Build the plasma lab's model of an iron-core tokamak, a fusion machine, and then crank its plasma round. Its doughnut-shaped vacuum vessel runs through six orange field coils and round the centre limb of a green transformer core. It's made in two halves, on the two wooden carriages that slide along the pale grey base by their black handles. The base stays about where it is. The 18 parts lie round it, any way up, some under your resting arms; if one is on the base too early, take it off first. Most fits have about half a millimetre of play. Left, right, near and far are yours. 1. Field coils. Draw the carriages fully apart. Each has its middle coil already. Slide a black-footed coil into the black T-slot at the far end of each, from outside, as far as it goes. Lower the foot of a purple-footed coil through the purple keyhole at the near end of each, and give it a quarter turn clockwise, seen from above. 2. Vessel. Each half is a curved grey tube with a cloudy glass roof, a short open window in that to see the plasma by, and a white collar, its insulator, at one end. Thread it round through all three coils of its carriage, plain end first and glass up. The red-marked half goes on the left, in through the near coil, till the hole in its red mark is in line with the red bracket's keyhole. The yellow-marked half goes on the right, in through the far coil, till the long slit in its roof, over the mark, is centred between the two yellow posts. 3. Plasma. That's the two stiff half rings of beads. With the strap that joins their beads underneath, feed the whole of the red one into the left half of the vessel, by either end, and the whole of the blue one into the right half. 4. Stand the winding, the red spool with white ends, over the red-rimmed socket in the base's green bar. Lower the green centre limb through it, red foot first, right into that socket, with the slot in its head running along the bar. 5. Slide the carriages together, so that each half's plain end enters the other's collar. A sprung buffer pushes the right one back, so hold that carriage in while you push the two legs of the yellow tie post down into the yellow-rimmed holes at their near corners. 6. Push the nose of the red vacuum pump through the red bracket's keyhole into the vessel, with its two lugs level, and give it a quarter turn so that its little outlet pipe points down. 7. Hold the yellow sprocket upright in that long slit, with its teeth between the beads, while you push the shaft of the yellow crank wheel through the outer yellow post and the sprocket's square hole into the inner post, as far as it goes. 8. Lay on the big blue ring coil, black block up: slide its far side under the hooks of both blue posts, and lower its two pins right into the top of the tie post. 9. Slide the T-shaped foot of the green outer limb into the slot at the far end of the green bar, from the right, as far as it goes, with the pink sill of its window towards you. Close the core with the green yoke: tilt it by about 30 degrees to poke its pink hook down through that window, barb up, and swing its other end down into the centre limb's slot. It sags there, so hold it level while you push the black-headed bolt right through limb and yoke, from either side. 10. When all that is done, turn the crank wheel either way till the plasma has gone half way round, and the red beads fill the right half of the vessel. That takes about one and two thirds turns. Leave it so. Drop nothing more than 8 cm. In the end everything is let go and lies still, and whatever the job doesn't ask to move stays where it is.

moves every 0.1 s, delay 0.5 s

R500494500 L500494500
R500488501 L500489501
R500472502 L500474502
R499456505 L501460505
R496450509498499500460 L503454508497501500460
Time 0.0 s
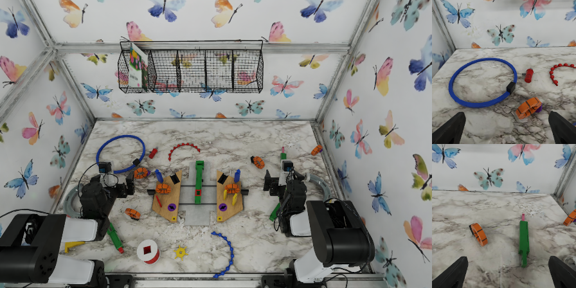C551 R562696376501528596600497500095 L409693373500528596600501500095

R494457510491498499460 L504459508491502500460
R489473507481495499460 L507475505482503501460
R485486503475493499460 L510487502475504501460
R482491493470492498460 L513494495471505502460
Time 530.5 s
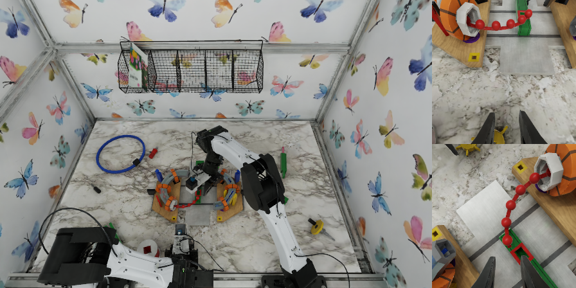C551 R487707359470586459422503563031 L474714316500563578600499502029

R496487495500499503500
R497489496
R499493497
R501498498
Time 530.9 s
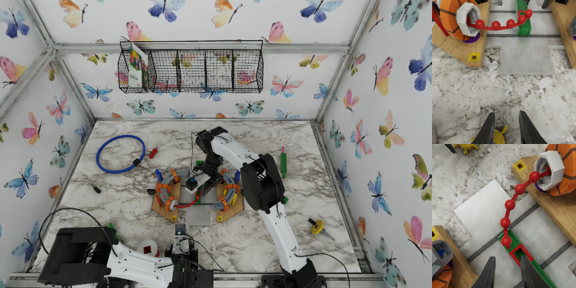C551 R487707359470586459422502563031 L474714316500563578600499502029

hold
hold
hold
hold
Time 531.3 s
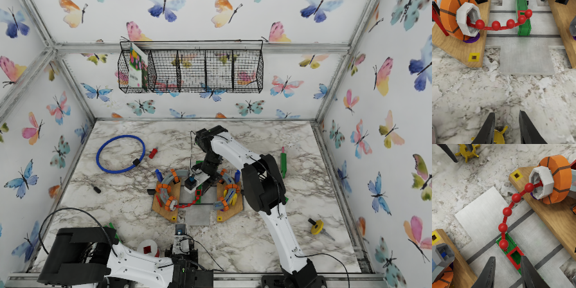C551 R485704358467585460422499562031 L474714316500563578600499502029

hold
hold
R499504499500501499500
R498508497500503499500
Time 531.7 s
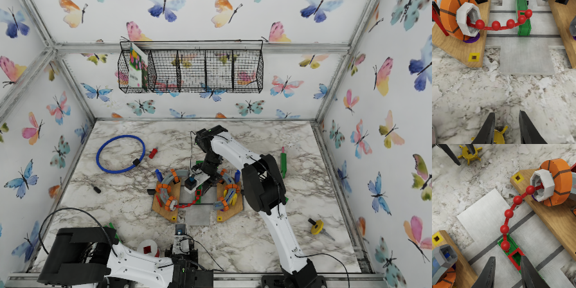C551 R485704357468585459422500562031 L474714316500563578600499502029

R497511495500503499500
R496513495500503499500
R494511497
R494510499501503500500
R495507499501503500500
R495507499501503500500
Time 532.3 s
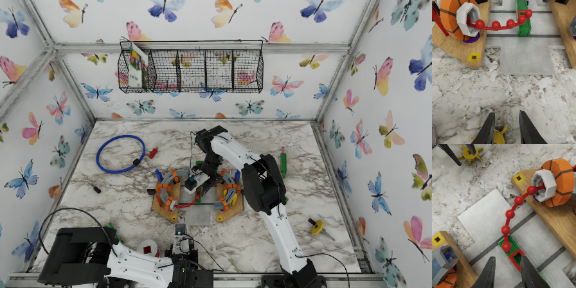C551 R486705356468585458422502562031 L474714316500563578600499502029

R495508499
R496506499
R497504500
R498503501
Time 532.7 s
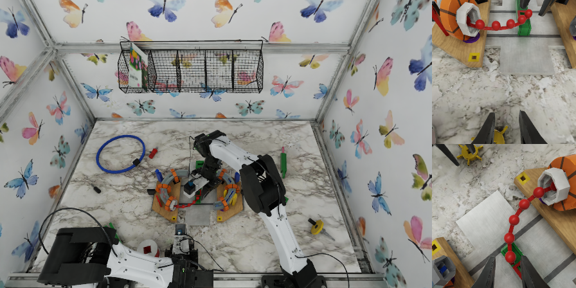C551 R485708355469585458422503563031 L474714316500563578600499502029

R498502501
R498502500
R498501500
hold
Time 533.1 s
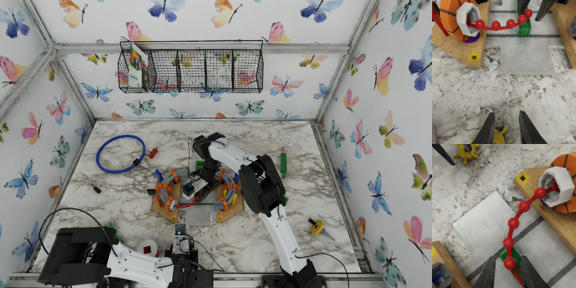C551 R484710354468585458423502563031 L474714316500563578600499502029

hold
hold
hold
hold
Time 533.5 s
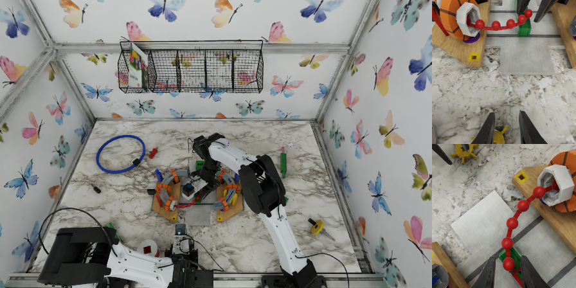C551 R484710354468585459423502564031 L474714316500563578600499502029

R501500499500500500495
R501500500500500500495
R500500500500500500495
R500500501500500500495
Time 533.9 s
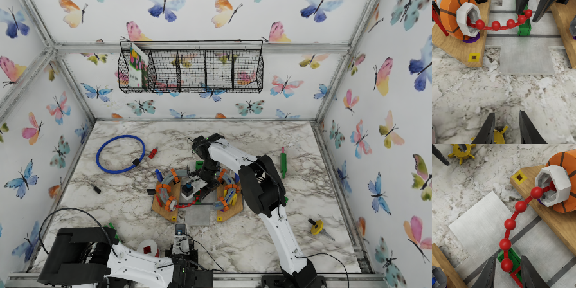C551 R483710354468585459424502565031 L474714316500563578600499502029

R500500501500500500495
R500500501500500500495
R500500501500500500495
R500500501500500500495
R500500501500500500495
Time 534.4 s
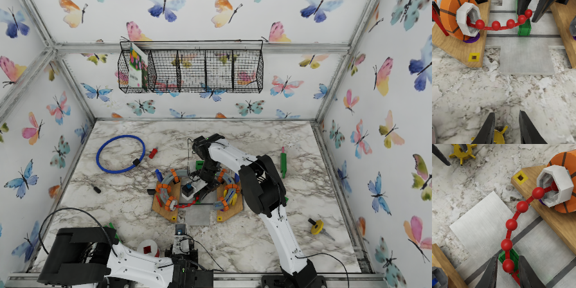C551 R483710354468585459424502565024 L474714316500563578600499502029

R500500501500500500495
R500500501500500500495
R500500501500500500495
R500500500500500500495
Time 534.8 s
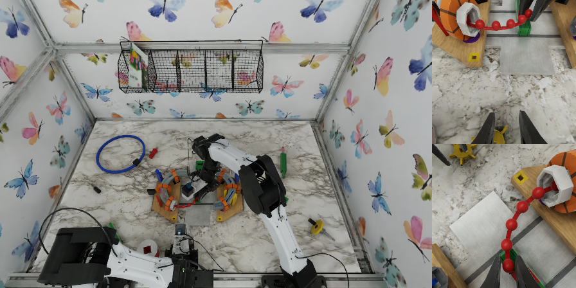C551 R483710354468585459424502565019 L474714316500563578600499502029

R500500500500500500495
R500500500500500500495
R500500500500499500508
hold
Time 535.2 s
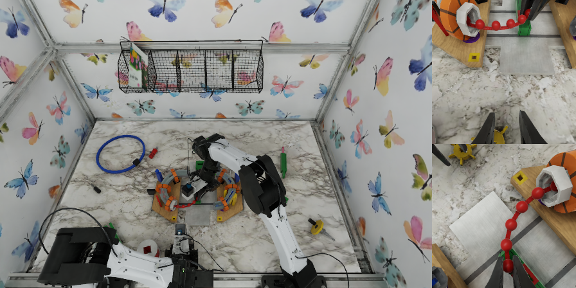C551 R483710354467585459424502565013 L474714316500563578600499502029

hold
hold
hold
hold
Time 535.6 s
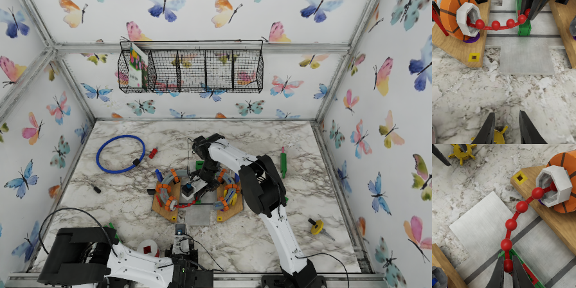C551 R483710354467585459424502565012 L474714316500563578600499502029

R500502500
hold
R500502500
R500502500
R501503500
R501503500
R501503500
R501503500
R501503500
R500502500
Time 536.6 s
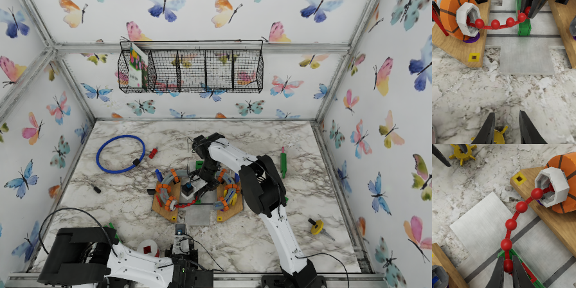C551 R483709354467585459423501564012 L474714316500563578600499502029

R500502500
R500502500
R501502499
R501502499
R501502499
R501502499
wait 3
R501500500500500498500
R500499500500500497500
R501497501500500496500
R501496501500500495500
R501495501501499494500
R501494501501499493500
R501494501502499493500
R501494500502499493500
R500495500501500494500
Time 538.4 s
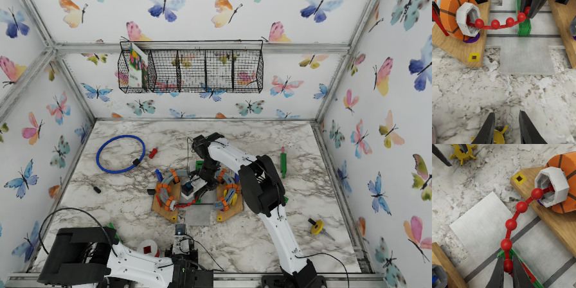C551 R483709355468585459423503564012 L474714316500563578600499502029

R500496499501500495500
R500498499501501497500
R500498499501501497500
hold
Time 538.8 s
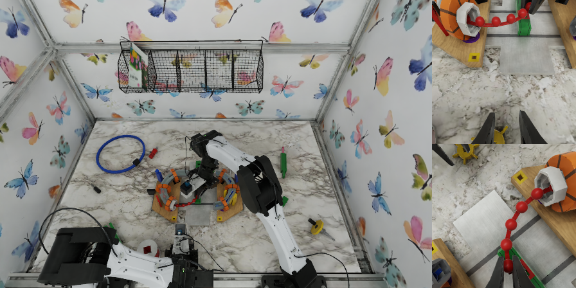C551 R483708355473587459422506563012 L474714316500563578600499502029

hold
hold
hold
hold
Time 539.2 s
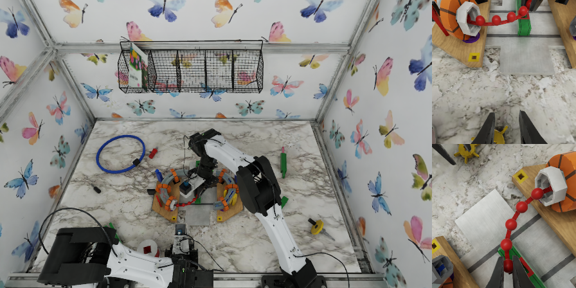C551 R483707355475588459422507562012 L474714316500563578600499502029

hold
hold
hold
hold
R499501498501504501500
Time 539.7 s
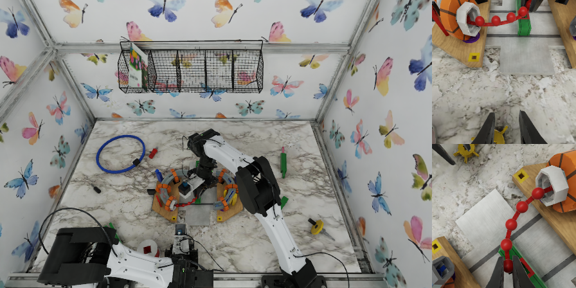C551 R483707355477588459423508563012 L474714316500563578600499502029

R499502495503508501500
R498502494503510501500
R496495496504511502500
R495492496502511502500
R494492495501512502500
R493492494501512502500
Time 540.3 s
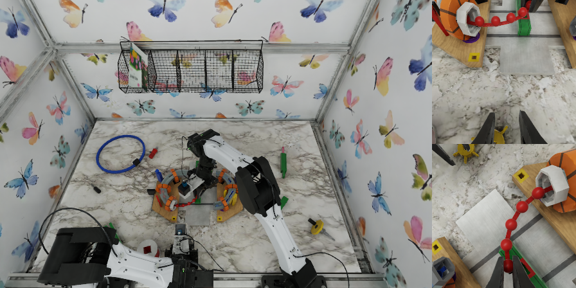C551 R484709354477588460424510565012 L474714316500563578600499502029

R492492492500512502500
R491492491500512503500
R490492490499512503500
R490492488498512503500
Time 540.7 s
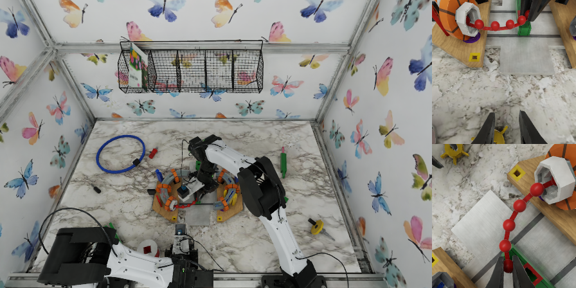C551 R484710353473590465432508572012 L474714316500563578600499502029

R489492487498512503500
R487492486497512504500
R486492485497512504500
R485492483496512504500
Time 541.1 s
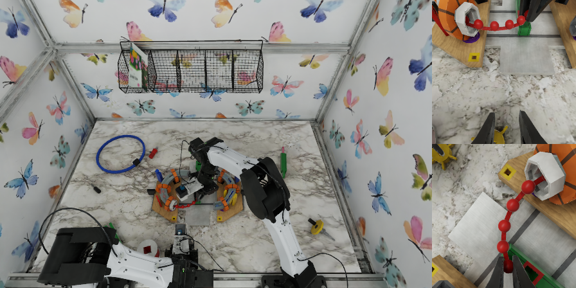C551 R483710353470591470440506580012 L474714316500563578600499502029

R484492483496512505500
R484492483495509505500
R485492483494506506500
R485491483494503506500
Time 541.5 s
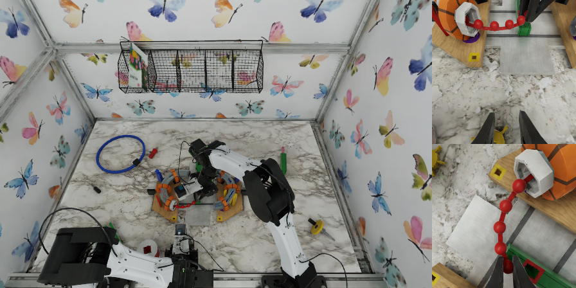C551 R483710353469592475448505585013 L474714316500563578600499502029

R485491483494503507500
R485492482494502507500
R485492482494502506500
R485491482494502506500
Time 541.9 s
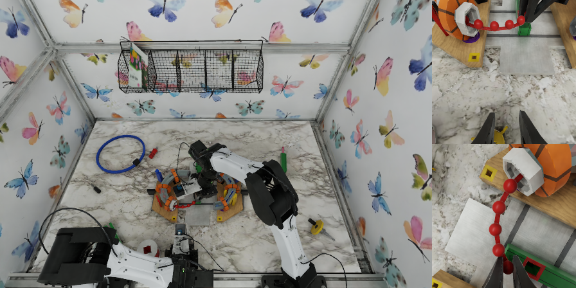C551 R483710353468593480456504590013 L474714316500563578600499502029

R485491483494502506500
R487491484494502506508
R488490486494502506500
R489490488494502507500
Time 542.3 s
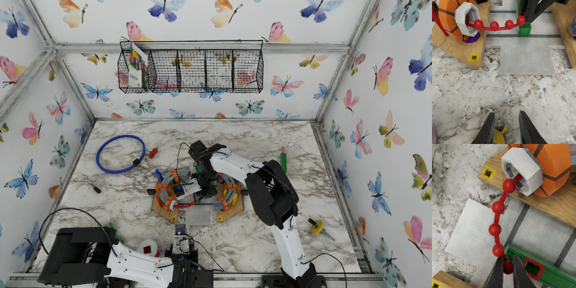C551 R483710353468593480456504590013 L474714316500563578600499502029

R491490490494502507500
R492489492494502506500
R493489494494502507500
R495488496494502507500
R496489498494501507500
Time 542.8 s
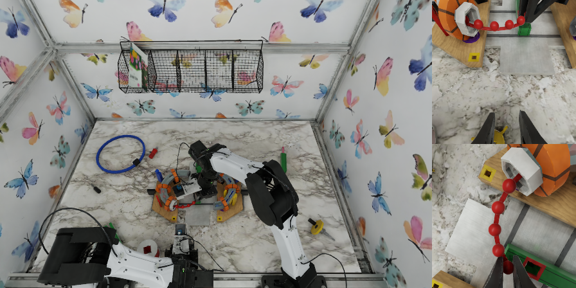C551 R483710353468593480456504590013 L474714316500563578600499502029

R498489500495501506500
R499490502496500506500
R498493501497500505500
R498495501497500505500
R498496501498499505500
R498497501498499505500
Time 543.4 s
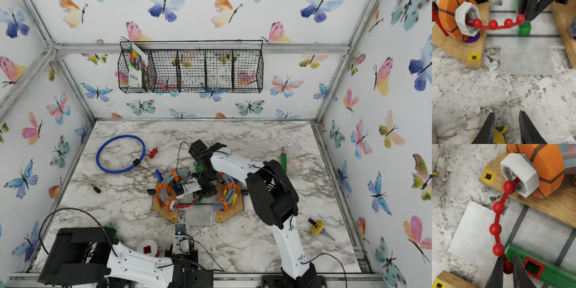C551 R483708353467592479458506590013 L474714316500563578600499502029

R498497501498499505500
R498497501498499504500
R498497501498499504500
R498498501499499503500
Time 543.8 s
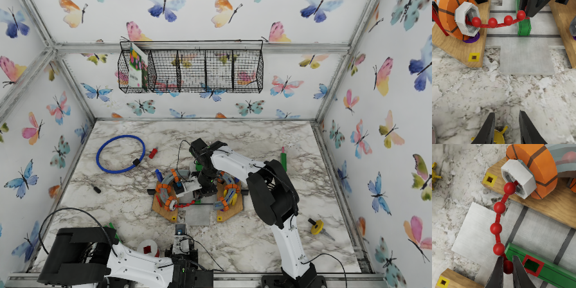C551 R483707353466591478458506591013 L474714316500563578600499502029

hold
hold
hold
hold
hold
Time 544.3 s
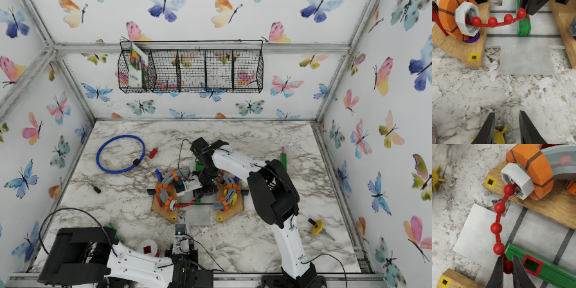C551 R483707353463590476458507590013 L474714316500563578600499502029

hold
hold
hold
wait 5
R500500500
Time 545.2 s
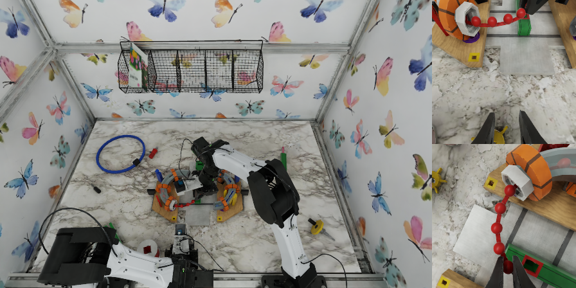C551 R483707353462589475457507590013 L474714316500563578600499502029

R499499499
R499499497
R498499496
R498499495
R497499494
R496499492
R495499490
R495499489
R494499489
R495498490
R496497492
R496497493
R497496493
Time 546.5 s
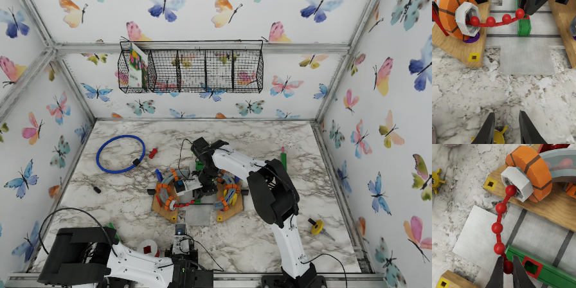C551 R482707353462589475458507590013 L474714316500563578600499502029

R497496494
R498496495
R498494497
R500494499
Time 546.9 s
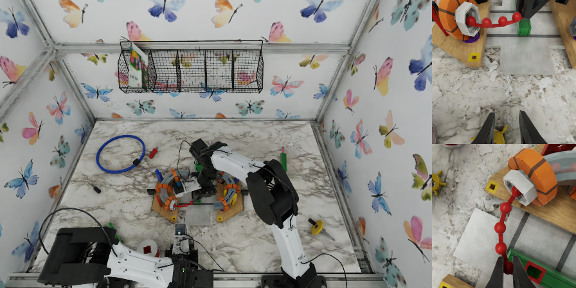C551 R481707352463589475458508590013 L474714316500563578600499502029

R501494500
R501497501
hold
R502501501
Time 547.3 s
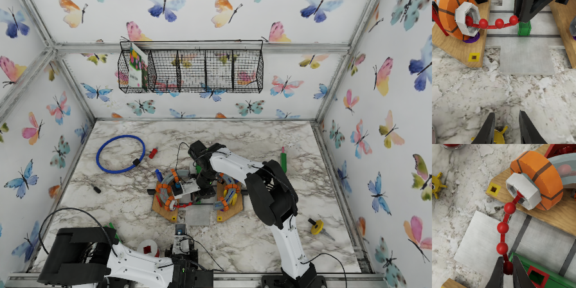C551 R480708350463589475458508590013 L474714316500563578600499502029

R502501501
hold
hold
hold
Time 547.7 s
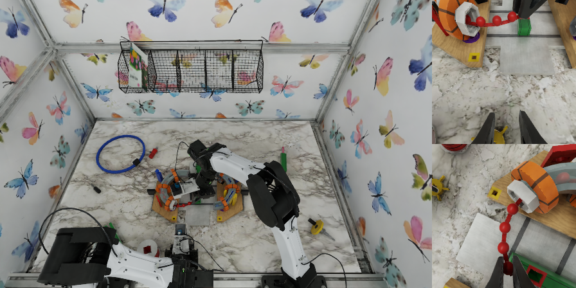C551 R480706350462589476457506590013 L474714316500563578600499502029

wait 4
R499501498
R496501495
R495501494500501499500
R493501493500502500500
R491501493500505500500
R490500493500508501500
R489499493500510501500
R488498493500512501500
R487498494500512501500
R487498495500513501500
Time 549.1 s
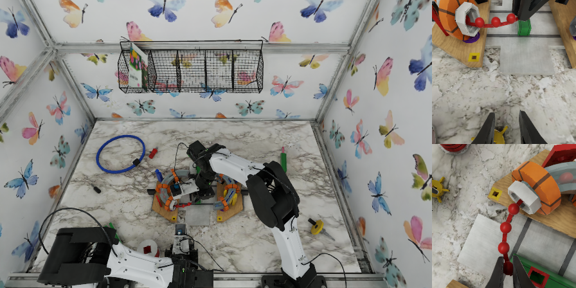C551 R480707349462589476460507591013 L474714316500563578600499502029

R487499495500513501500
R487499496500513501500
R487499496500513501500
R487499496500513501500
